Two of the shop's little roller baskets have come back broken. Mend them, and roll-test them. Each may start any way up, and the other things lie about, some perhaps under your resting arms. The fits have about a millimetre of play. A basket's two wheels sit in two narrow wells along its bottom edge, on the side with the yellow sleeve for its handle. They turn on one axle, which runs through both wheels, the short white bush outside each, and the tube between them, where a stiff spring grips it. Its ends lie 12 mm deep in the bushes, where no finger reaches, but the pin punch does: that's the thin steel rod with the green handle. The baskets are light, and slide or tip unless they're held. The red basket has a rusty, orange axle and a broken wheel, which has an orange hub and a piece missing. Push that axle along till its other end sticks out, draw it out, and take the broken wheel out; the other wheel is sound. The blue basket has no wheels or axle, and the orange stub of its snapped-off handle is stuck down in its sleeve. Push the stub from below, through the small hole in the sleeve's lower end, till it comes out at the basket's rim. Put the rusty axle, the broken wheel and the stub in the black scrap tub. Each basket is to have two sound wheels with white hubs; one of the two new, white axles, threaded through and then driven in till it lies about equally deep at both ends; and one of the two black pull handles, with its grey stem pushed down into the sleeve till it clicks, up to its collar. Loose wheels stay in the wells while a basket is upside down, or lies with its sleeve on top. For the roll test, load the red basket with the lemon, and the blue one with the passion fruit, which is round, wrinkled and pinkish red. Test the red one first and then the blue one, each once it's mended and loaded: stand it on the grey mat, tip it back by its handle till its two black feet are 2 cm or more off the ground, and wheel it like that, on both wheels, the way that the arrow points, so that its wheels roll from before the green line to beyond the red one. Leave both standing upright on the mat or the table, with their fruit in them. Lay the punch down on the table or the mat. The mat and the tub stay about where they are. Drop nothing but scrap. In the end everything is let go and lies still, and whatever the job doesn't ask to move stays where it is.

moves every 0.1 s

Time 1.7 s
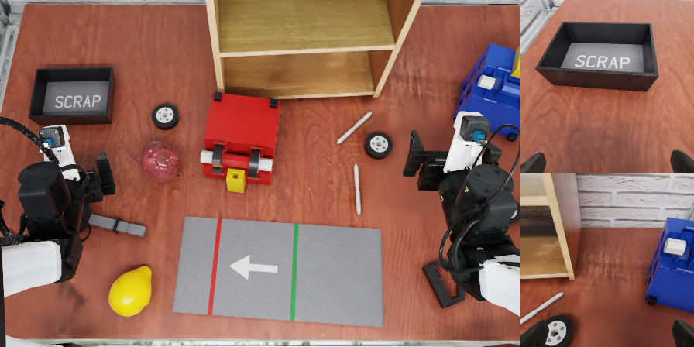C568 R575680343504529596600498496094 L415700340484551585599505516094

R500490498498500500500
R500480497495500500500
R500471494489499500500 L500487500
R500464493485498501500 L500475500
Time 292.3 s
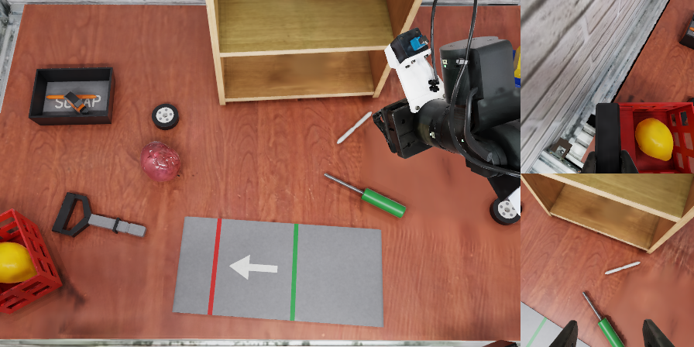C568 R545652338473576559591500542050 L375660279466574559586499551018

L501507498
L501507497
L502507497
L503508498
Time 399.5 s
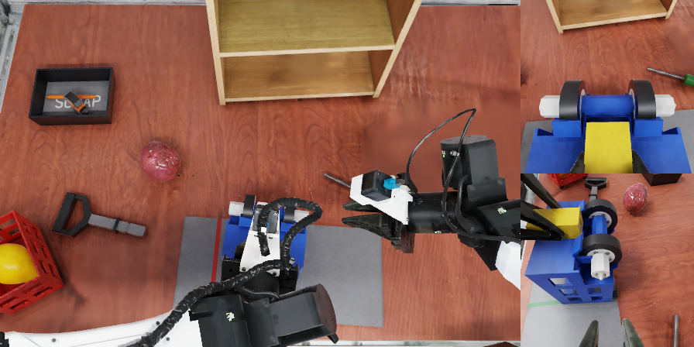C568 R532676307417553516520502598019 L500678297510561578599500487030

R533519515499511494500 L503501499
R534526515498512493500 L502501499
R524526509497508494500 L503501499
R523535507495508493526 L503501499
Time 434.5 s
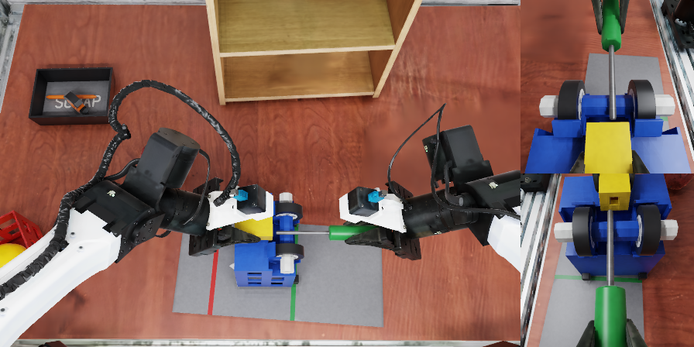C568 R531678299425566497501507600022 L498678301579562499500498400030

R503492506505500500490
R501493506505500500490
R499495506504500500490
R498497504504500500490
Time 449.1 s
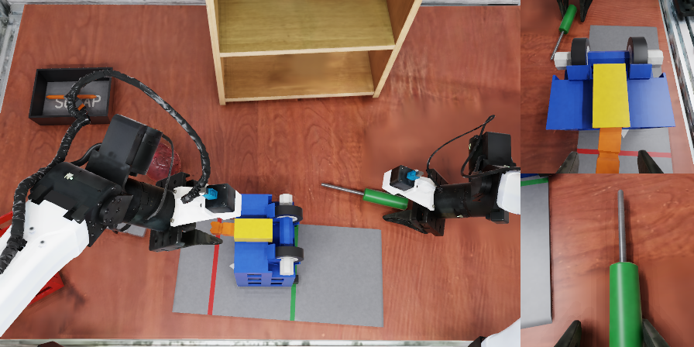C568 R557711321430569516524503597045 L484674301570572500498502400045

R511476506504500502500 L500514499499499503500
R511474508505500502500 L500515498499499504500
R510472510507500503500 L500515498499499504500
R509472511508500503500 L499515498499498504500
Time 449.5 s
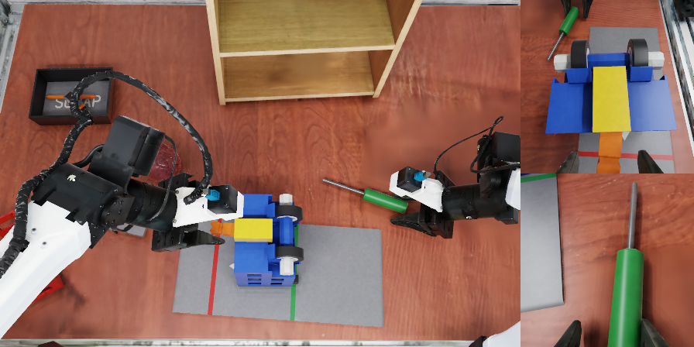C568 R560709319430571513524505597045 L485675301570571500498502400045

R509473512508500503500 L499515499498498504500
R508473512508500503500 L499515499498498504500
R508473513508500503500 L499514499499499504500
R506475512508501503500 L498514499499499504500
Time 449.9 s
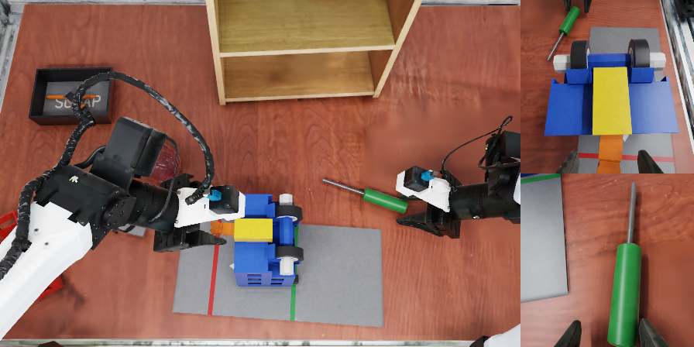C568 R562708319430571513524505597045 L485675301570571501499502400045

R504477513508501503500 L497514498499499504500
R503478513508501503500 L497514498499499504500
R502480513507501503500 L497514498499499504500
R502480514508501503500 L498511499499499504500
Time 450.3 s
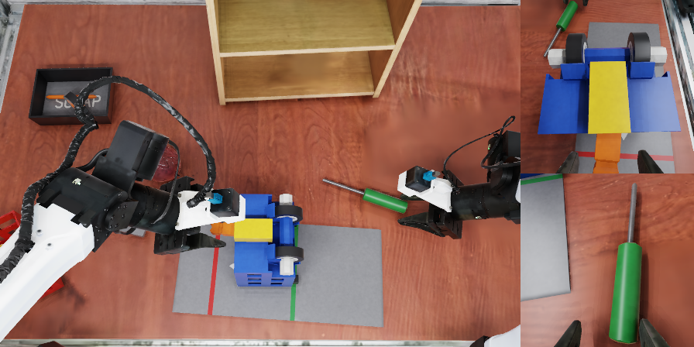C568 R562707318430571513524505597045 L485677301569573500499501400045

R503480514508501503500 L499506500
R502482513507501503500 L499503501
R499486509505500504500
R497492504502500504500
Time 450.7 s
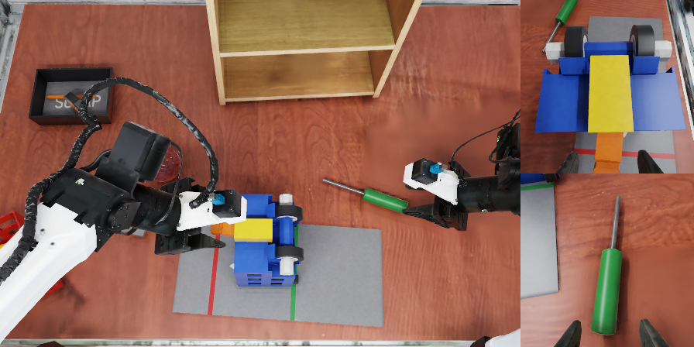C568 R563703322431570518524499597045 L484678301567574501499501400045

R497496501501500503500
R498498500
hold
hold
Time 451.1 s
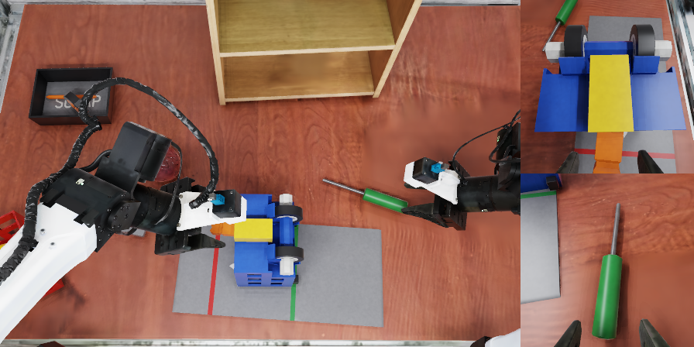C568 R563702322429568518524500597045 L484678301567574501499501400045

hold
hold
hold
L500500500500500499460
L500500500500500499460
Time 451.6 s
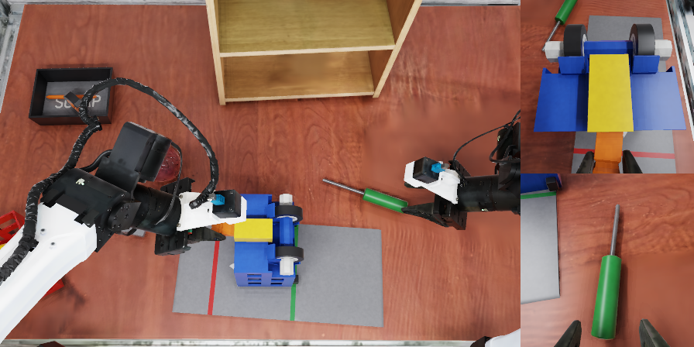C568 R563702322429567519524499597045 L484679301567574500499501400020

R500502499 L500499500500500499479
L501499499500500500484
R500502499 L501499499500500500484
R500502498 L500499500500500500484
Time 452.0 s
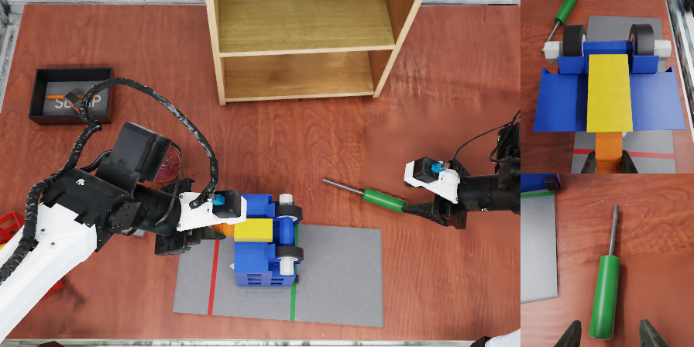C568 R563702322429567519524498597045 L484679301567574500499501400017

R500502498 L486500500
R500502498 L472500500
L463502509499496502490
L460503516499493505490
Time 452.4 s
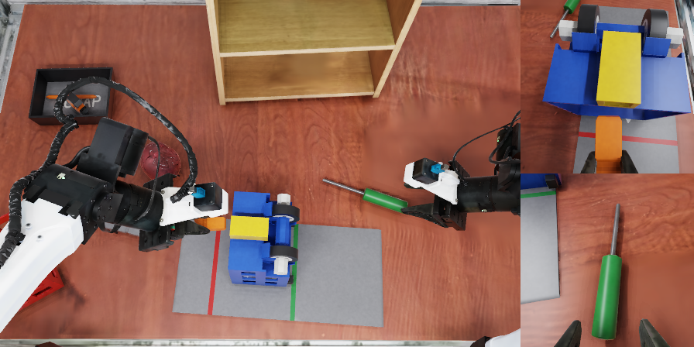C568 R563702322429567519524499597045 L476680304567574503505500400017

L467502517499494505490
L470502522498493507490
L470501528499491508490
L469501531499489508490
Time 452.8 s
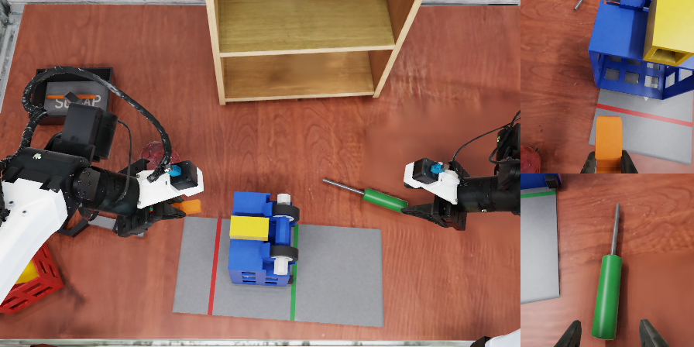C568 R563702322429567519524499597045 L467681311562578508516498401017

L467501532499488509490
L467502533498487509490
L467502533498487509490
L466503533497486509490
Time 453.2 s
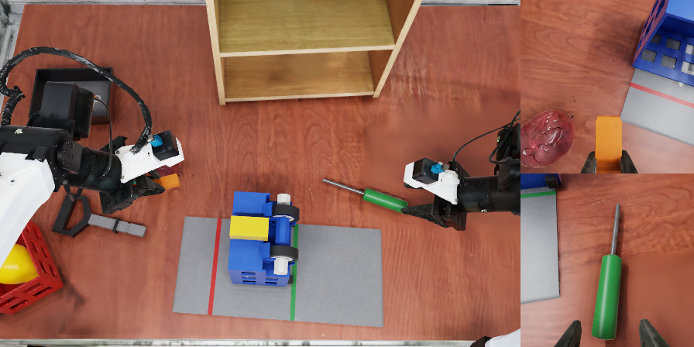C568 R563702322429567519524499597045 L458683321556582514527498404017

L465503533497486510490
L466502533497485510490
L466502533497485510490
L465502532497485509490
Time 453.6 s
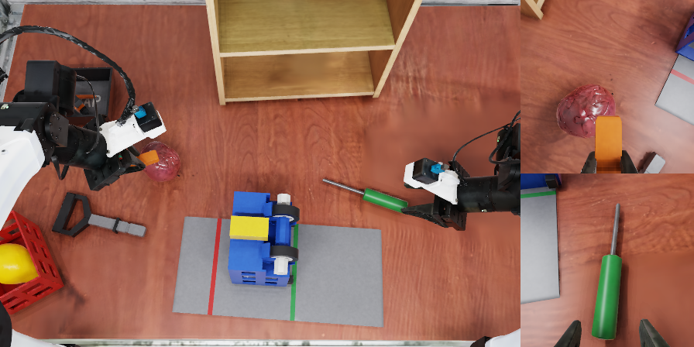C568 R563702322429567519524499597045 L448685331547586520541499409017

L464503533497484509490
L463503532496484509490
L464503533496484509490
L464502532496484509490
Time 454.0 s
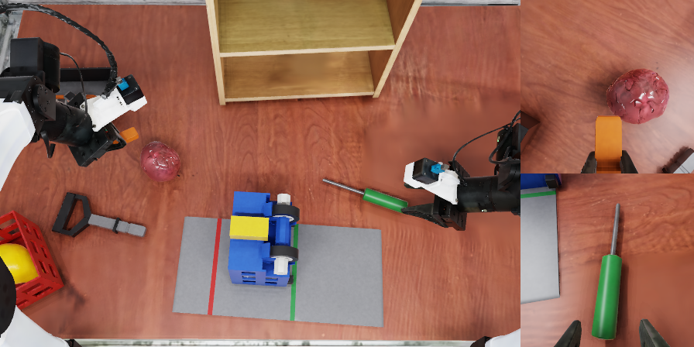C568 R563702322429567519524499597045 L437687344536590524556500417017

L463503532496484510490
L463503531496483510490
L463503531496483510490
L462503530496483509490
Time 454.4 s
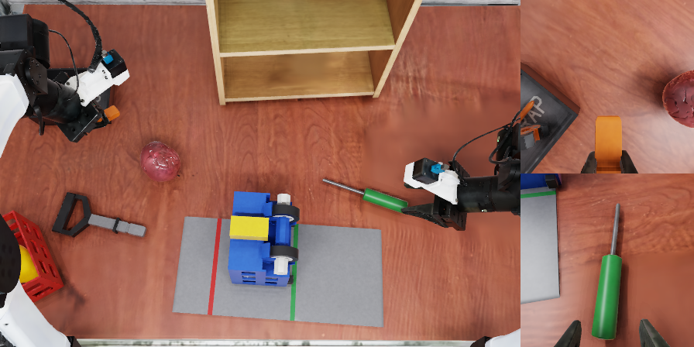C568 R563702322429567519524499597045 L427689355524593527567504426017

L462503530496483509490
L462503529496483509490
L462503528495483510490
L462504528495483510490
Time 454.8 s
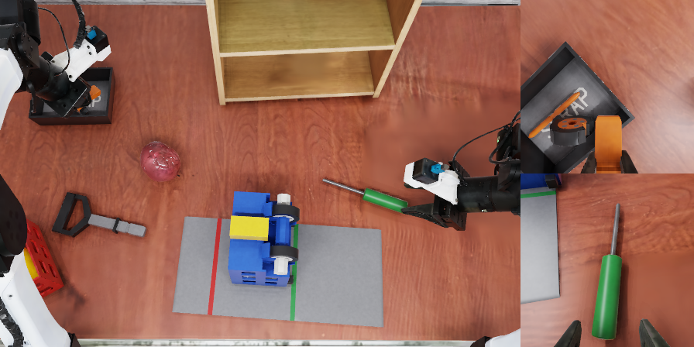C568 R563702322429567519524499597045 L417690366513595528577508437017

L462504527495483510490
L466512519495485508490
L472518512495487507490
L478520506495490506490
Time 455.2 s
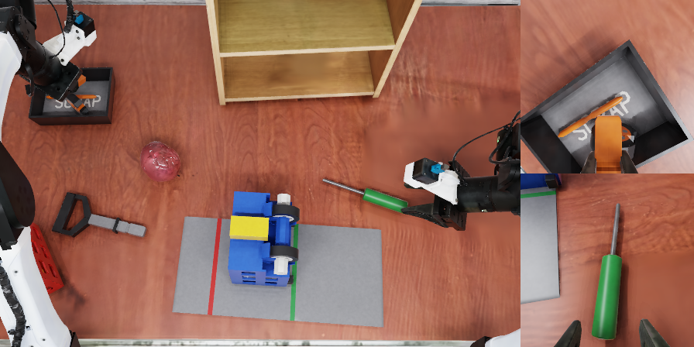C568 R563702322429567519524499597045 L409695374504596526584511447017

L484514505497493505490
L488510503499495504490
L490509502499496504490
L491513501499497503490
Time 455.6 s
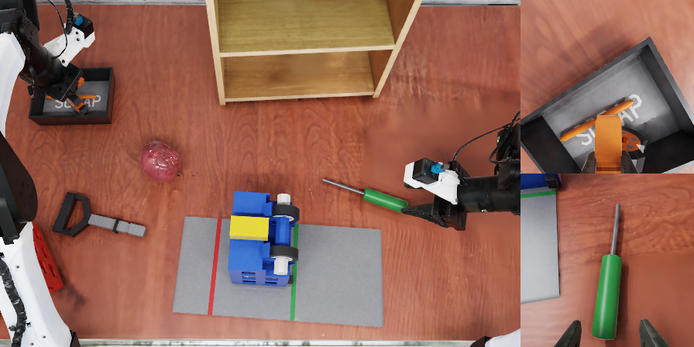C568 R563702322429567519524499597045 L407697375501597526586512450017

L492516499498498503490
L492519497497498503490
L493522493495498502490
L494525490494498502490
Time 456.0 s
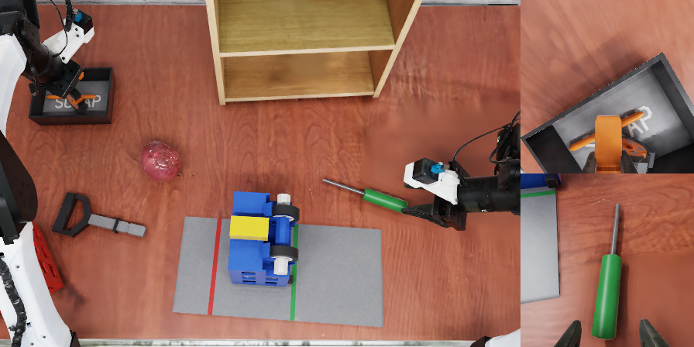C568 R563702322429568519524499597045 L407698378500595531586516451017

L494526486492498502490
L495526483491498501490
L496525479489498501490
L496524477487498501490
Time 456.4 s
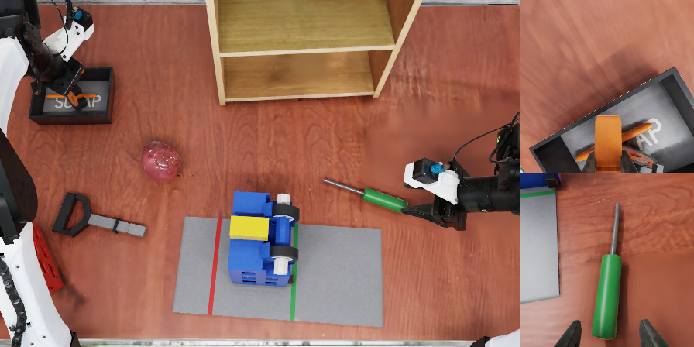C568 R563702322429568519524499597045 L406698381500593536586519452017

L496524475486498501490
L496523474486498501490
L496523475486498501490
L497523476487498500490
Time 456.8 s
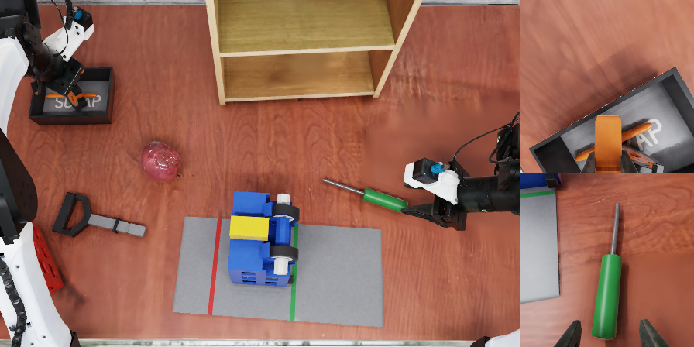C568 R563702322429568519524499597045 L406698381500593536586519452017

L498522476487498500490
L497522476487498500490
L498522476487499500490
L498522476487499500490
L498522476487499500490
L498522476487499500490
L498522476487499500490
L498522476487499500490
L498522476487499500490
L500500500500500500490
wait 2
L499501498
L506497494
L514492490
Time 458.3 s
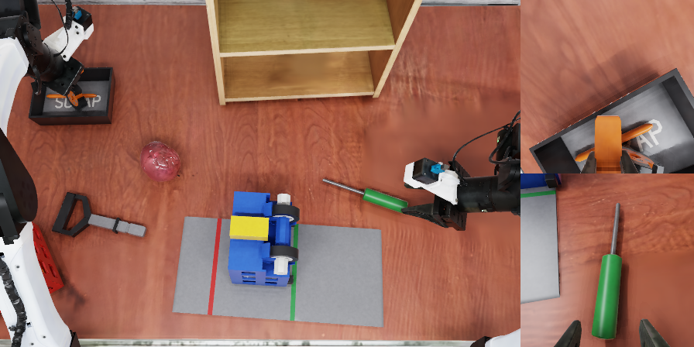C568 R563702322429568519524499597045 L406699381499593536586519453017

L521493485
L523490483
L521473498507501501490
L518465505510501501490
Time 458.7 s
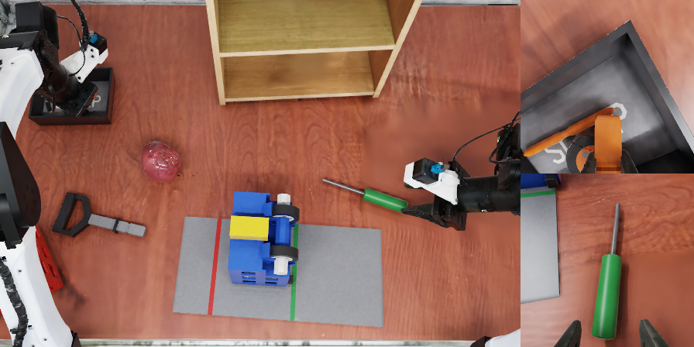C568 R563702322429568519524499597045 L412706372500597525586512451017

L513466510512500501490
L511467512513500501490
L511467513513500501490
L509470515512500501490
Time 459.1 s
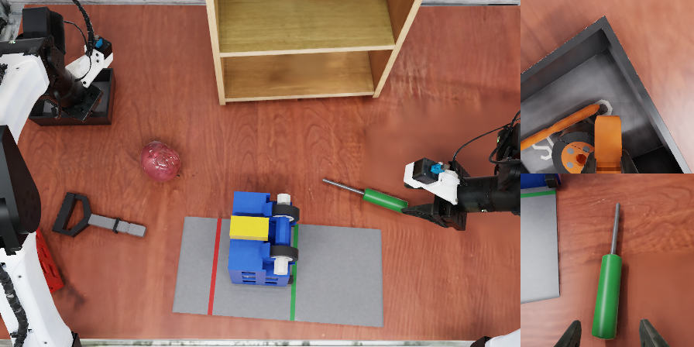C568 R563702322429568519524499597045 L414706370499597525587513452017

L508474516512500501490
L506476516511501501490
L505476515511501501490
L505474515510501501490
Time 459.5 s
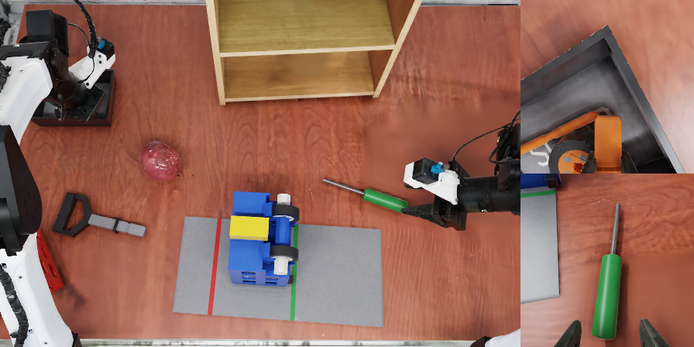C568 R563702322429568519524499597045 L415707370499596527587514453017

L505474514510501501490
L505473514510501501490
L505473514510501501490
L505473514509501501490
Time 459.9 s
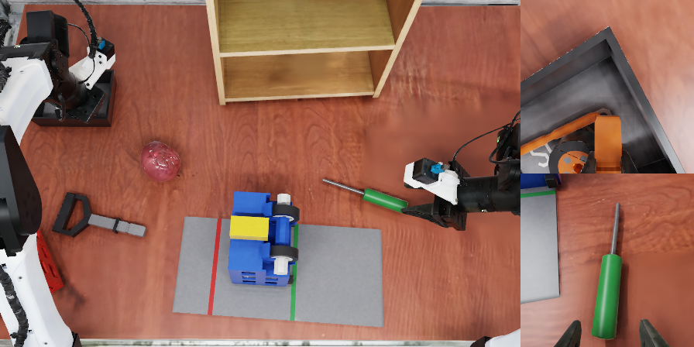C568 R563702322429568519524499597045 L415707370499596527587515453017

L505473514509501500490
L504473514509501500490
L502475513509501500490
L501482511507500500490
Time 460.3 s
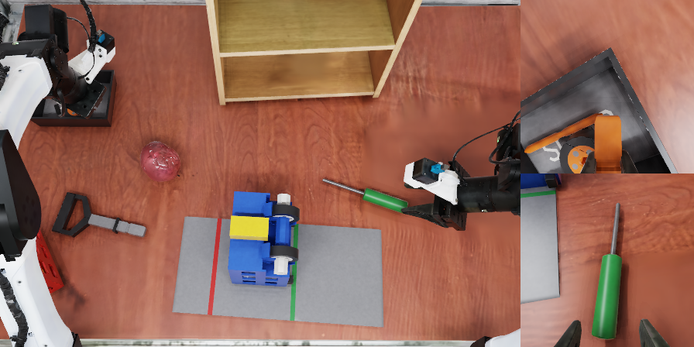C568 R563702322429568519524499597045 L416702372498595533586518453017

L501491508504500500490
L501499505
L501501503
L500502502
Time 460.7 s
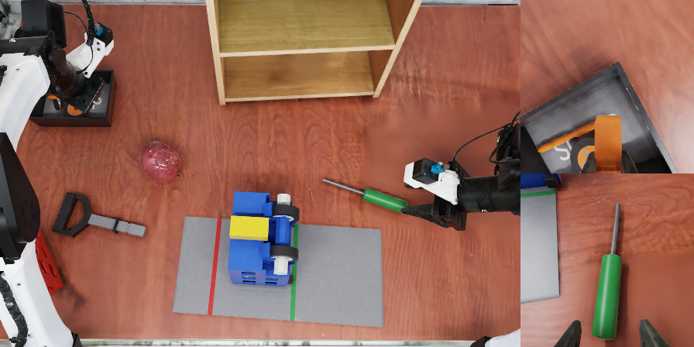C568 R563702322429568519524499597045 L416700374498593536586519453017

L500504500
L500505499
L500505500
L500505499
L500505499
L500505499
L500505499
L500510499
L500515499
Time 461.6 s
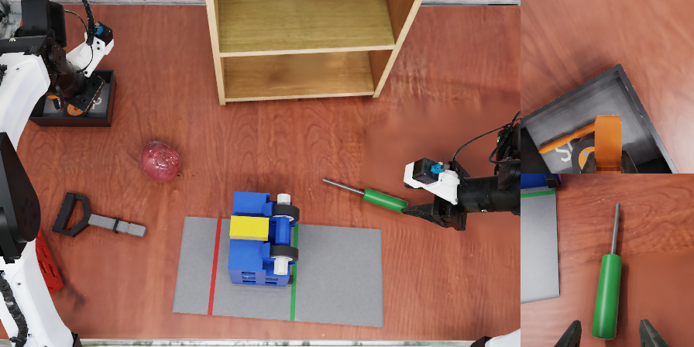C568 R563702322429568519524499597045 L416700374498593536586519453017

L500513499499500500516
L500511498499500500516
L500509497499500500514
L500509495
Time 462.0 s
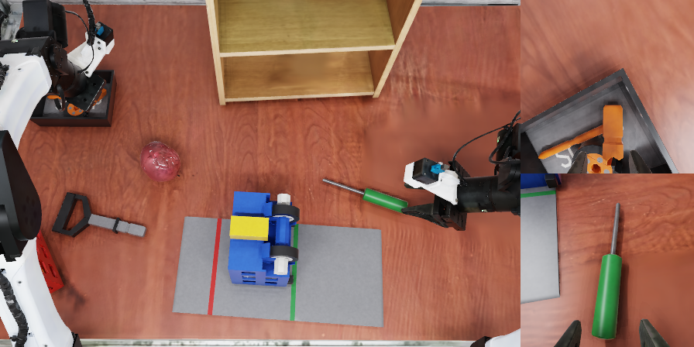C568 R563702322429568519524499597045 L416701375498593537586520454032

L501509494
L501509494
L500493496
L500476498
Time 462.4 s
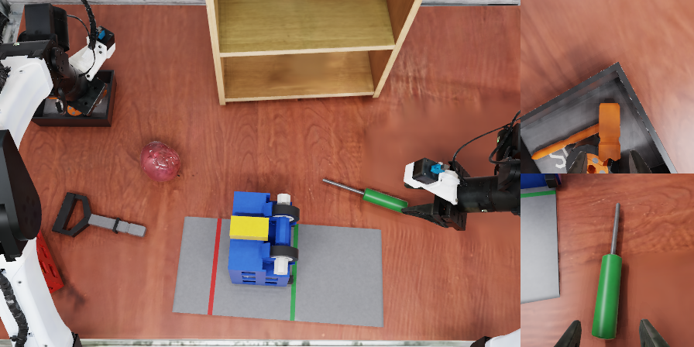C568 R563702322429568519524499597045 L416702374498594535586519453032

L502467488498507500500
L503459479498513500500
L505469466497520500512
L506475459498525499512
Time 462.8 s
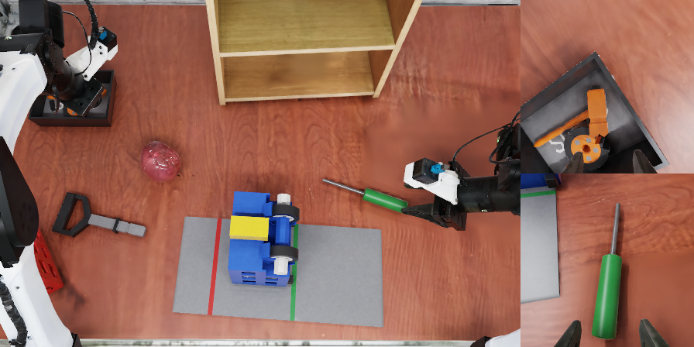C568 R563702322429568519524499597045 L418697369502595531581517443041

L506485454497528499506
L504493454497529499500
L505496456497530499500
L507495456498530499500
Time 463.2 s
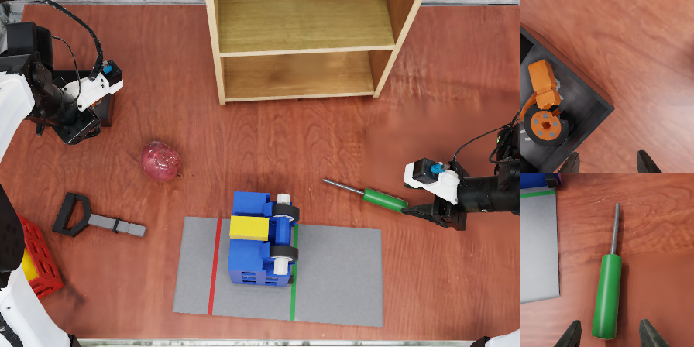C568 R563702322429568519524499597045 L419699355511597524563511424043

L507493458499531499500
L507493457499531499500
L507494456498531499500
L507496455497530498500
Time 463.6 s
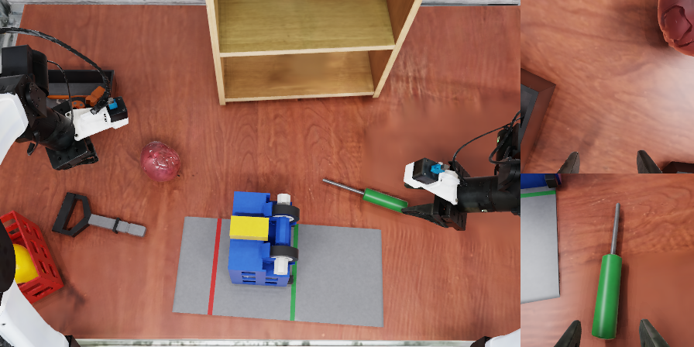C568 R563702322429568519524499597045 L421701343517597516540508409043

L507497453496530498500
L507497452496530497500
L508497451496531497500
L508497453496529497500
